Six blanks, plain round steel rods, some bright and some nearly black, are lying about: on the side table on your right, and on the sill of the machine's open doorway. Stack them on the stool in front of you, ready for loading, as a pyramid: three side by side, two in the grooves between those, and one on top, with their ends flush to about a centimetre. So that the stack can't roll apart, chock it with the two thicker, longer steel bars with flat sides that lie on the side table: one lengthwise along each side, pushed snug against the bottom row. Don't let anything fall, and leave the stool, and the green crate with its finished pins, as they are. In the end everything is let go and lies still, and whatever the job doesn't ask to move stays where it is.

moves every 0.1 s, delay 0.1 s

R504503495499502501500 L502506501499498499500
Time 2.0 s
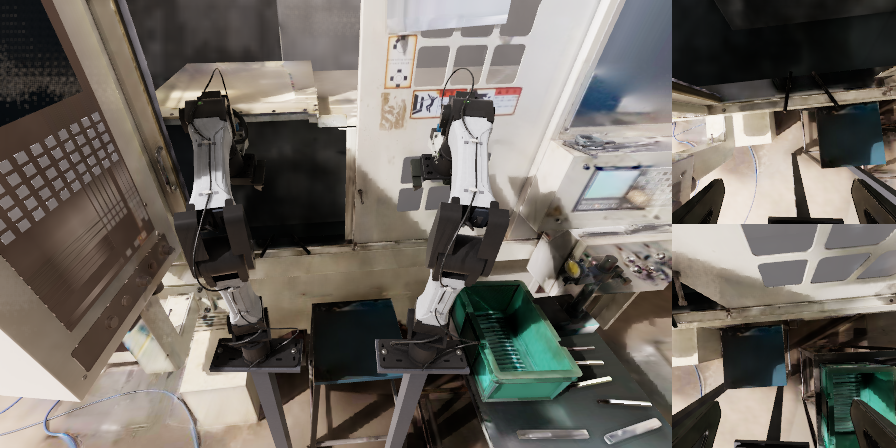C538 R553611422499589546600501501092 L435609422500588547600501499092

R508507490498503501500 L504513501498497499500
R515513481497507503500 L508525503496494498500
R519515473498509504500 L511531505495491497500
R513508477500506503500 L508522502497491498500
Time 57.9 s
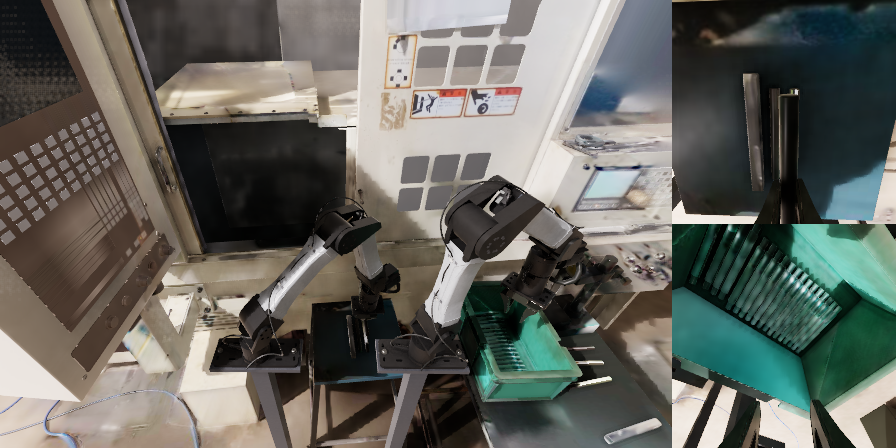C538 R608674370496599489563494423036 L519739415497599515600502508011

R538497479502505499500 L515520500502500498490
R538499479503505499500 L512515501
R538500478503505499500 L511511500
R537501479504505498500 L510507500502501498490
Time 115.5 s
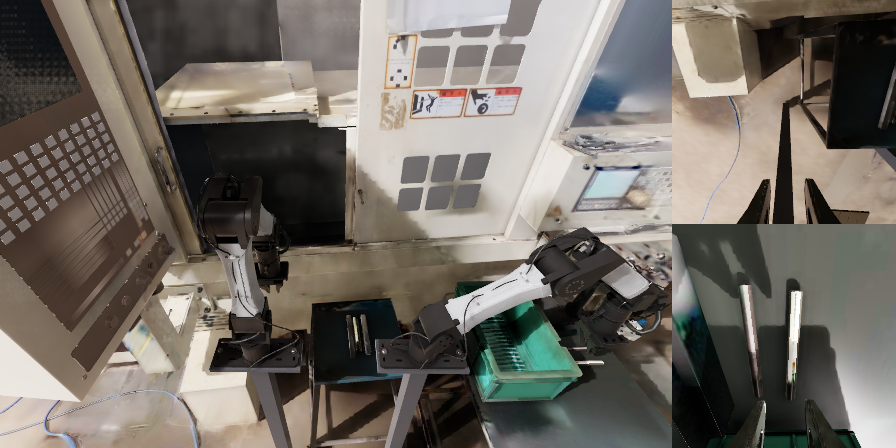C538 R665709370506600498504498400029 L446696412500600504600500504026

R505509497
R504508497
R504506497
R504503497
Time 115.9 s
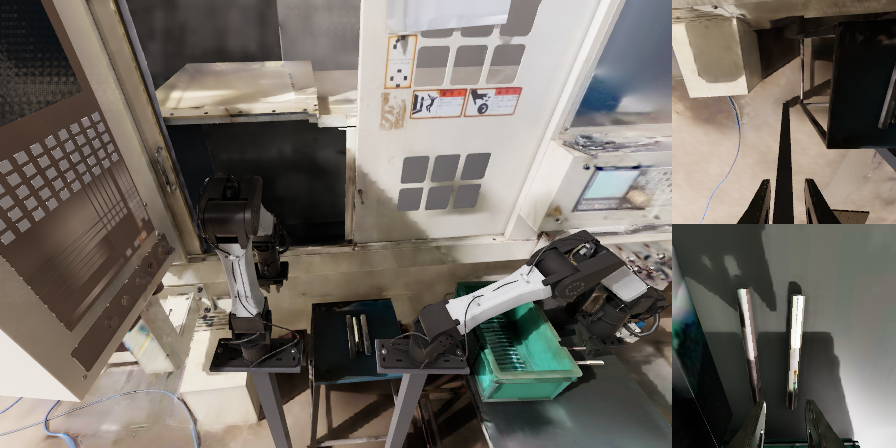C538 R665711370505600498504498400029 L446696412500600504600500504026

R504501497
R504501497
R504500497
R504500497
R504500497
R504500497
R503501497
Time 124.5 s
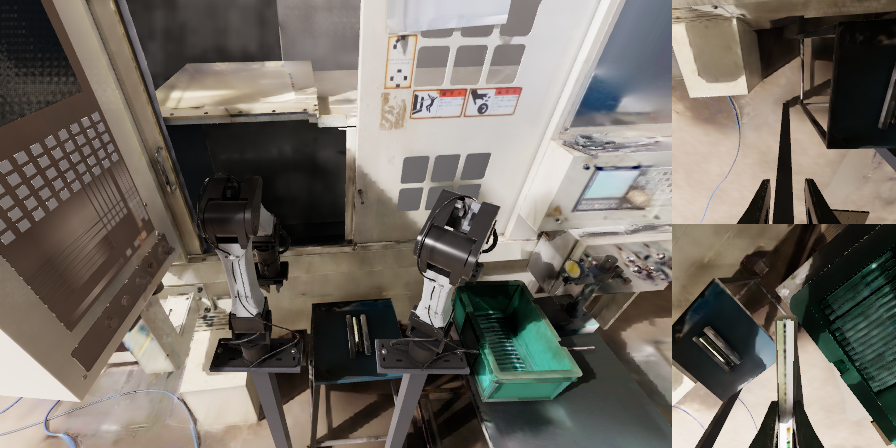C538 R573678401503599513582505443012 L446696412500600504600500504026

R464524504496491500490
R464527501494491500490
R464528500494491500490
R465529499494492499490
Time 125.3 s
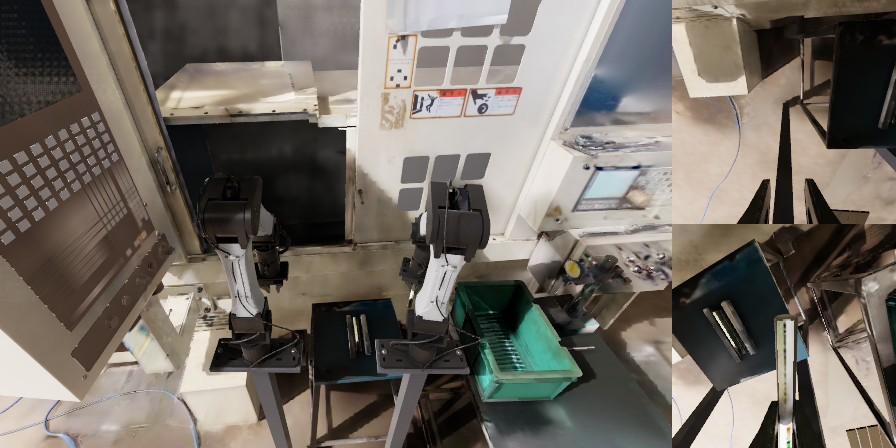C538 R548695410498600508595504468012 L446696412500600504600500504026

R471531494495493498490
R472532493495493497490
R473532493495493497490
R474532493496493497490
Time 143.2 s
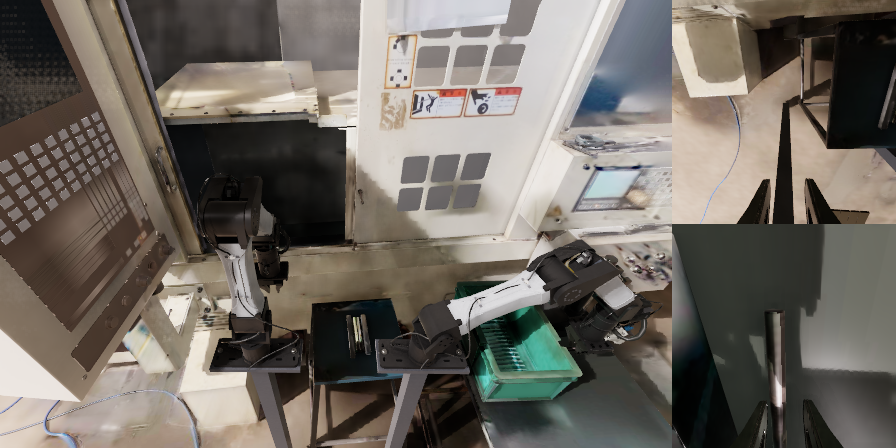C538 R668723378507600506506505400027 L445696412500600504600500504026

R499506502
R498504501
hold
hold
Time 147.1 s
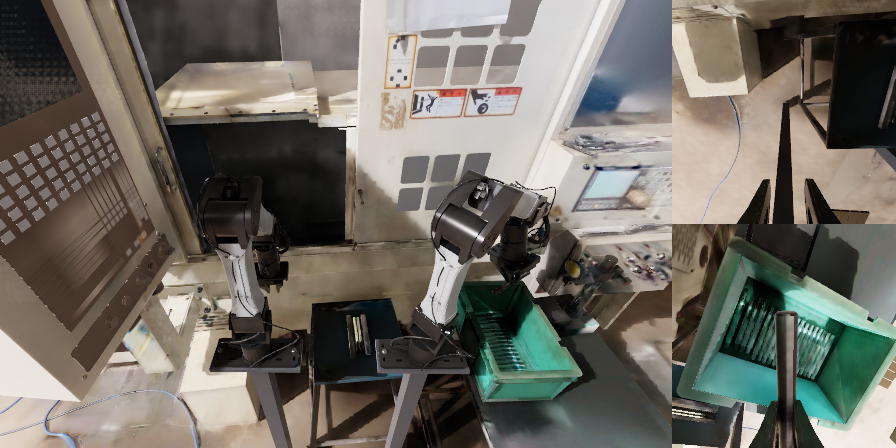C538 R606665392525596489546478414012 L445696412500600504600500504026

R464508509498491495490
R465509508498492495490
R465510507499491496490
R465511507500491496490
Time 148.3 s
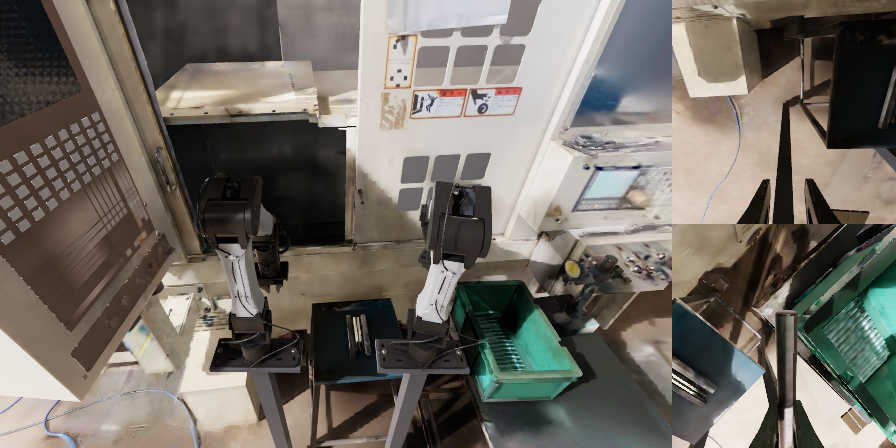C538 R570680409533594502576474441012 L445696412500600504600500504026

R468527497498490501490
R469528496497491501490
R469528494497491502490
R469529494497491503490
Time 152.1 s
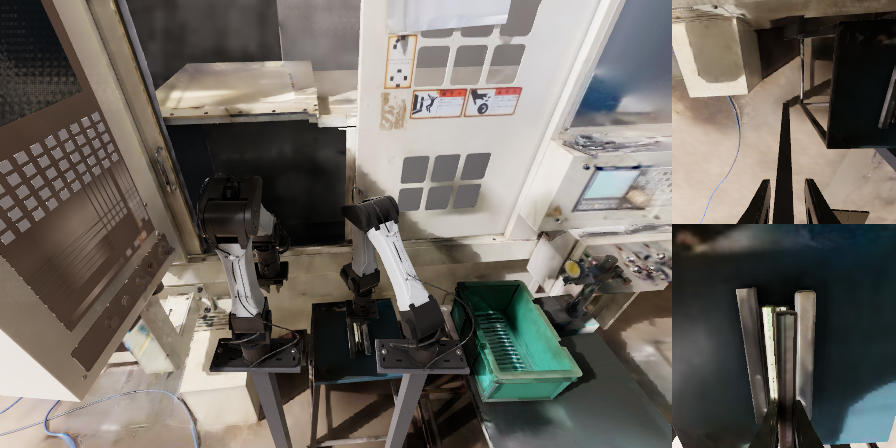C538 R514742414501600509600498503012 L445696412500600504600500504026

R499499495
R499498495
R499498495
R499499495
R499499495
R499498495
R499498495
R499499495
R499499495
R499498495
R499498495
R499499495
R499498495
R499498495
R499499495
R499499495
R498506495498498501490
R497512496498498501490
R497515496498498501490
R497510496498498502490
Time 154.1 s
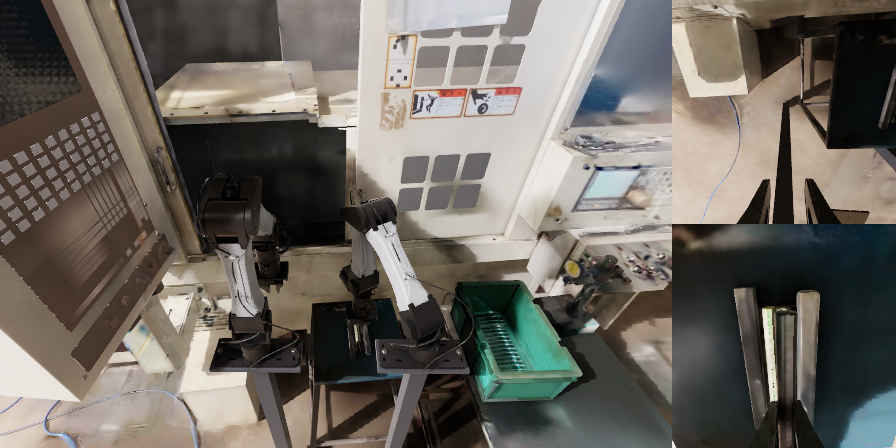C538 R513745414502600509600498503012 L445696412500600504600500504026

R497508497499498502490
R497506497499498502490
R497507496499498501490
R497507495498497501490
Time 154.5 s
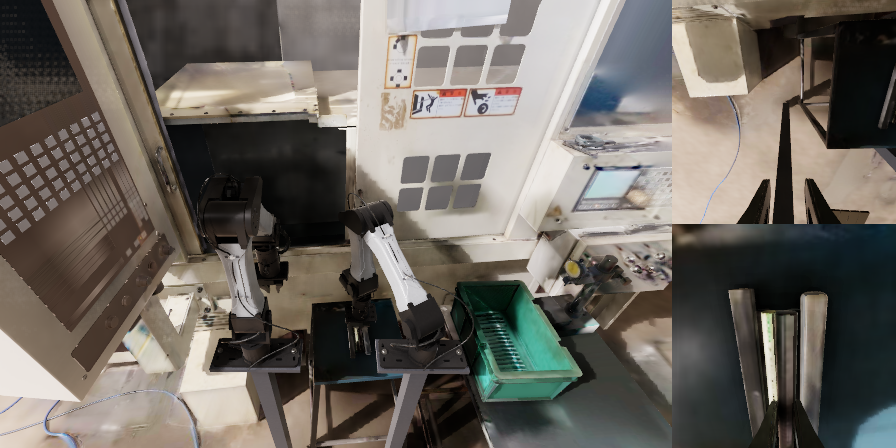C538 R513748414501600509600498504012 L445696412500600504600500504026

R497506496499498501490
R498505497
R498504497
R499502496
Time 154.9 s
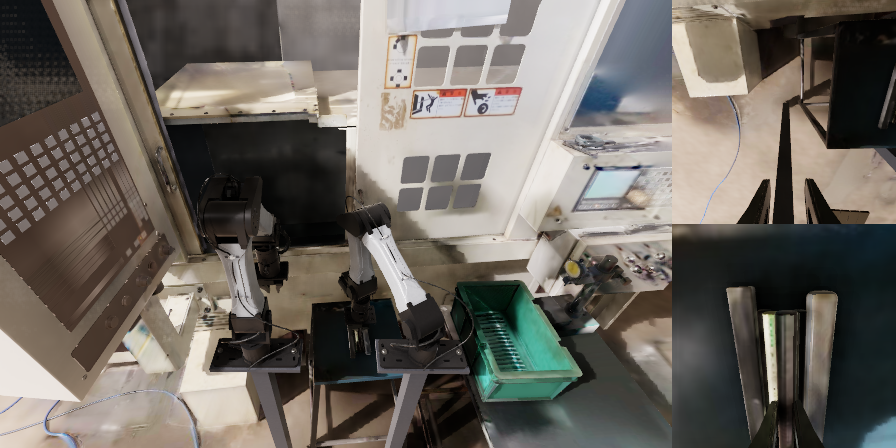C538 R513751414501600509600498504012 L445696412500600504600500504026

R499500496
R499499497
R499499497
R499499497
R499499496
R499499496
R500499496
R500499496
R500499496
R500499496
R500499496
R500499496
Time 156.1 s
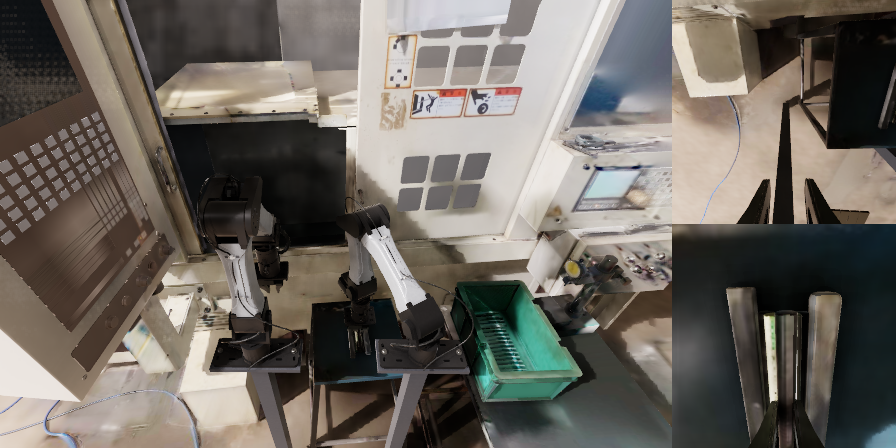C538 R512752414501600509600499505012 L445696412500600504600500504026

R500499496
R501499497
R501499497
R501499498
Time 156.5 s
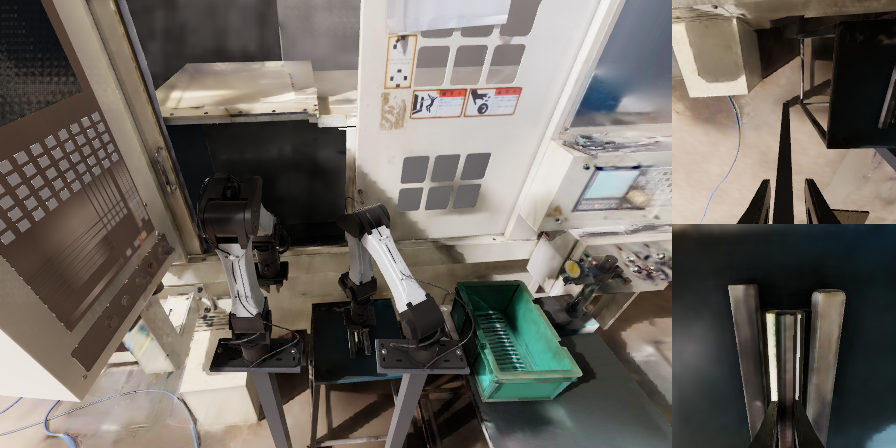C538 R512752414500600508600499505012 L445696412500600504600500504026

R501499498
R501499498
R501499498
R501499498
R501499498
R501499498
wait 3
R499499501
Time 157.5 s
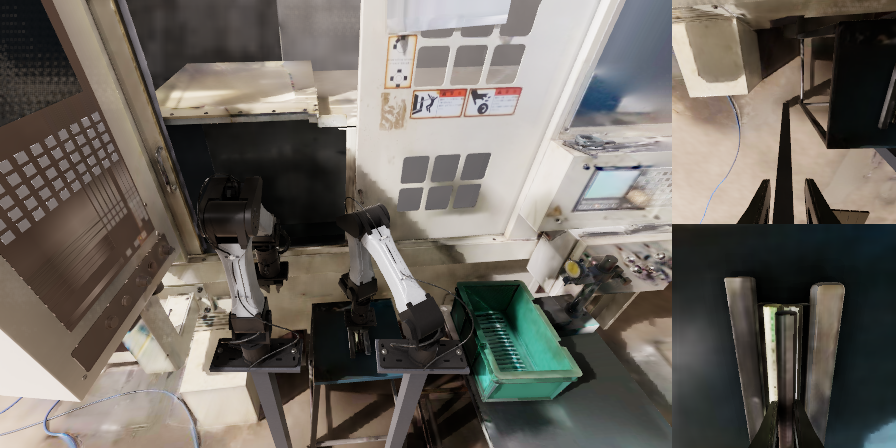C538 R512752413501600507600499505012 L445696412500600504600500504026

R499499502
R499499501500499501527
R499499502500499501527
R499499502500500500519
R500499502
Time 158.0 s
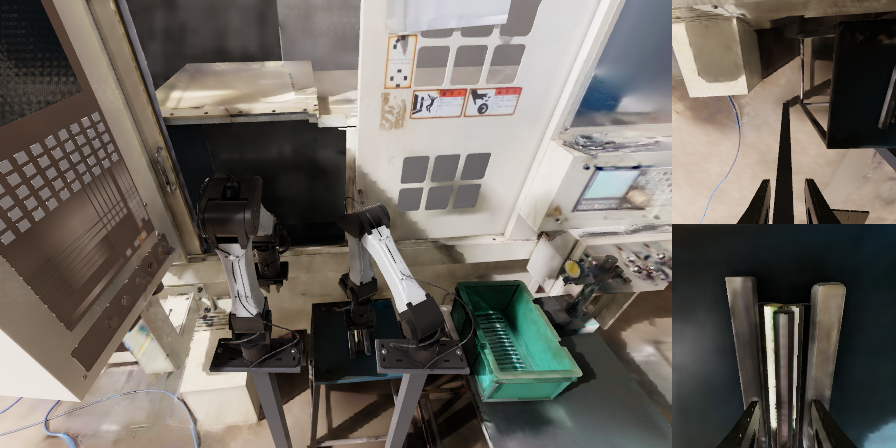C538 R512752413500600507600499506037 L445696412500600504600500504026

R500499502
R500499502
R495489511503501502500
R490479519506501504500
R497460507503500502500
R505446493499501500500
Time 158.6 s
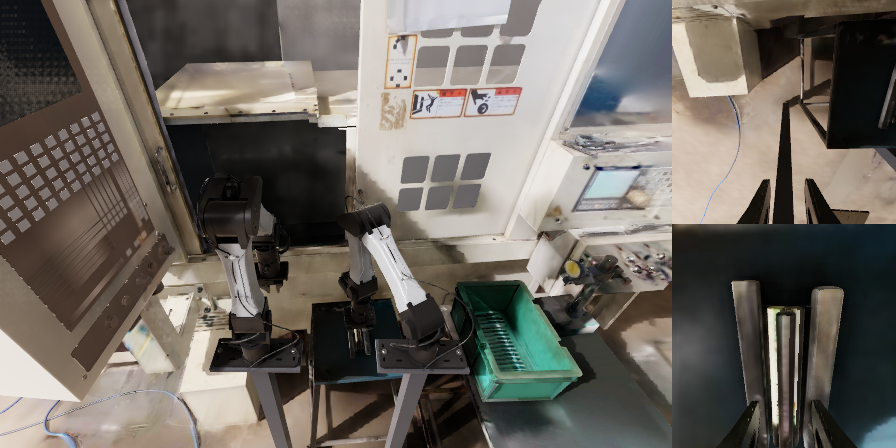C538 R512749414500600509600500506037 L445696412500600504600500504026

R507449488
R504458494
R502476500
R500487502
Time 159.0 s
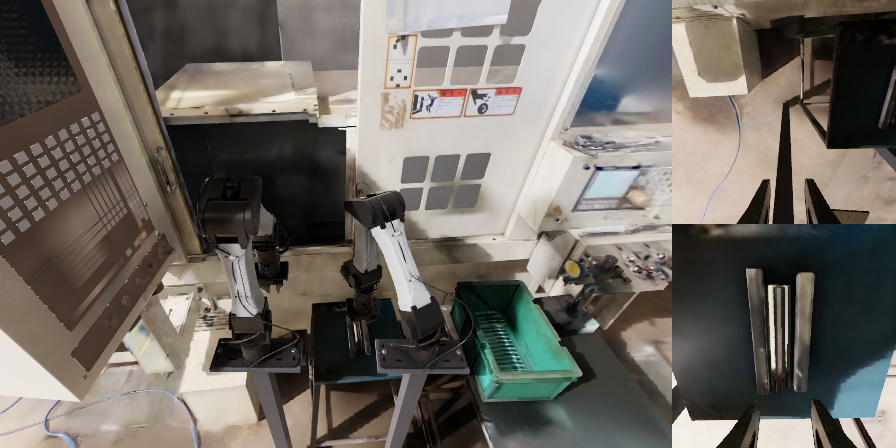C538 R514734410500600507600499507037 L445696412500600504600500504026

R500495502
R500496502
R500496502
R500496502
R500496502
R500496502
R500496503
R500496503
R500496503
R500496503
R500496503
R500496503
R500496503
R500496503
R500496503
R500496503
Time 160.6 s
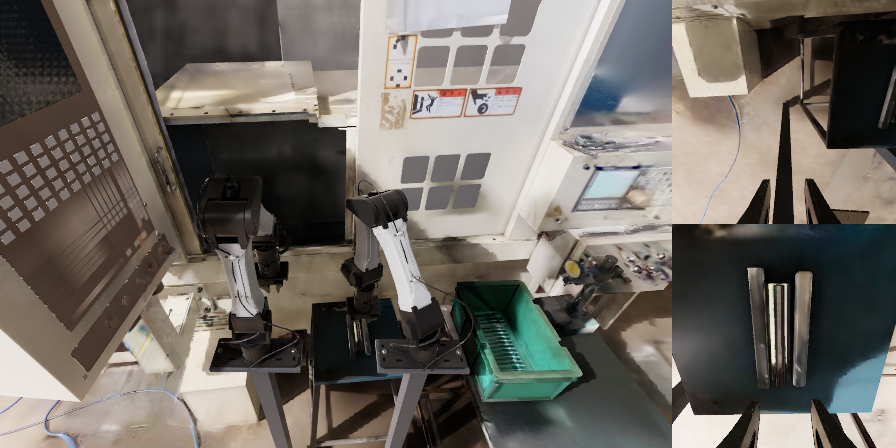C538 R514732410500600507600499507037 L445696412500600504600500504026

R500497502
hold
hold
hold
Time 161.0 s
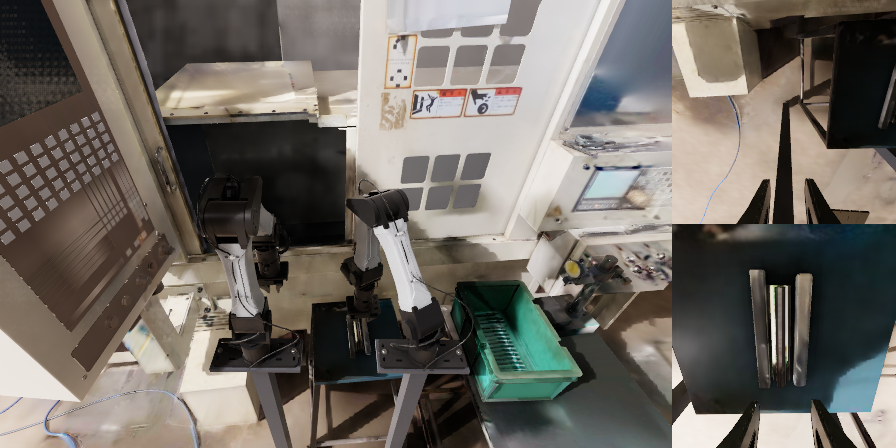C538 R514732410500600508600499507037 L445696412500600504600500504026

hold
hold
hold
hold
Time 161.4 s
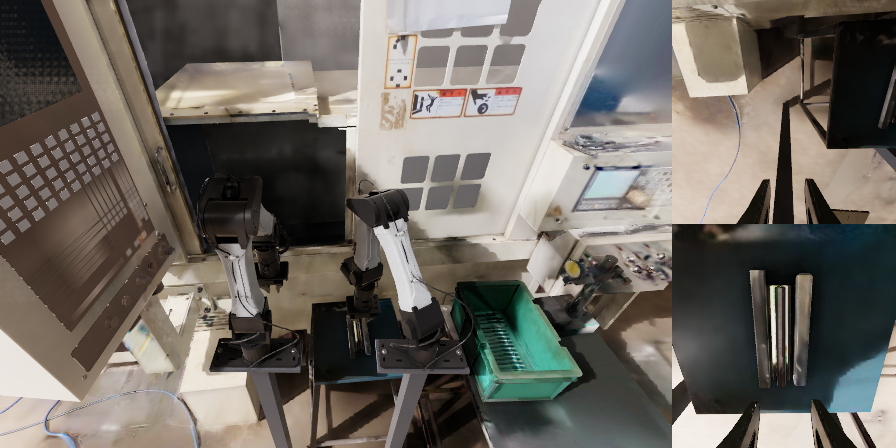C538 R514732410500600508600499507037 L445696412500600504600500504026

hold
hold
hold
hold
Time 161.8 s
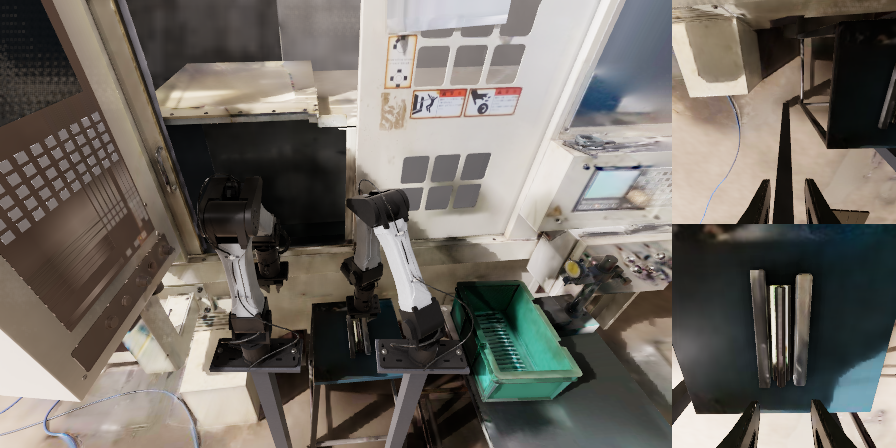C538 R514732410500600508600499506037 L445696412500600504600500504026

hold
hold
hold
hold
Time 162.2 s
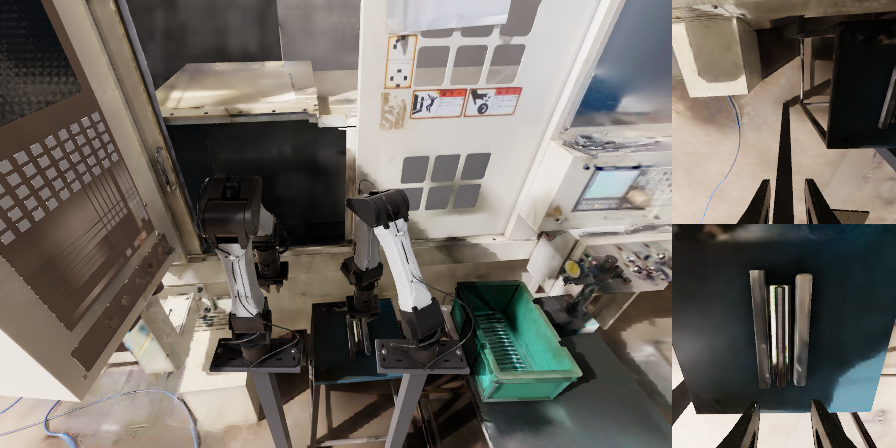C538 R514732410500600508600500506037 L445696412500600504600500504026

done
